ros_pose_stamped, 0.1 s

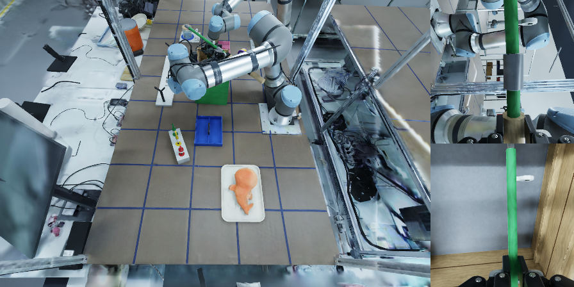R 484 -83 138, 14 -33 -93, 99 2 14, 9. L 386 326 428, -74 -67 -1, -2 0 100, 24. Camera 455 1131 1014, -2 -48 -87, -100 -1 3
right_pose: {position: {x: 0.4844, y: -0.0825, z: 0.1376}, orientation: {x: 0.696, y: 0.694, z: -0.067, w: 0.170}}
right_gripper: {position: 0.0087}
left_pose: {position: {x: 0.3859, y: 0.3263, z: 0.4279}, orientation: {x: 0.648, y: -0.294, z: -0.282, w: 0.643}}
left_gripper: {position: 0.0240}

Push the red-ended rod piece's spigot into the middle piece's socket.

right_pose: {position: {x: 0.4838, y: -0.1129, z: 0.1581}, orientation: {x: 0.697, y: 0.694, z: -0.065, w: 0.170}}
right_gripper: {position: 0.0000}
left_pose: {position: {x: 0.3859, y: 0.3264, z: 0.4278}, orientation: {x: 0.648, y: -0.293, z: -0.282, w: 0.644}}
left_gripper: {position: 0.0000}
